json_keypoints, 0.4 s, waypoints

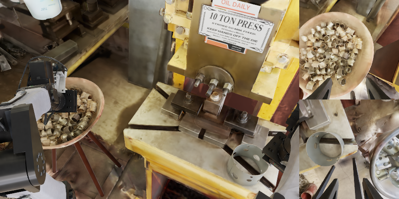R 314 -255 171, 21 -9 -97, -38 -93 0, 40. L 285 398 101, 55 28 -79, 47 -88 1, 58. Camera -87 -100 757, 59 30 -76, 45 -89 0
{"right": {"points": [287.7, -244.7, 287.8, 324.8, -227.3, 171.1, 302.2, -282.7, 171.0]}, "left": {"points": [219.1, 364.2, 195.8, 303.4, 363.3, 101.9, 267.1, 432.1, 100.9]}}

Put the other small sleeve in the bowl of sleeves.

{"right": {"points": [287.8, -246.2, 289.2, 325.2, -229.5, 172.4, 302.7, -285.5, 172.9]}, "left": {"points": [219.6, 364.0, 196.3, 303.9, 363.5, 102.4, 267.3, 432.5, 101.7]}}
